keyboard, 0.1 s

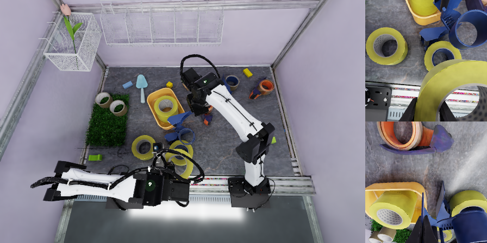R 37 674 330, -13 99 9, 35 13 -93, 3. L -90 651 75, 2 87 50, 99 -7 8, 28. Camera 851, -3 93 38, 100 3 0

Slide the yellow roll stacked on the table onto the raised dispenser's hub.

R> x3 L> x28
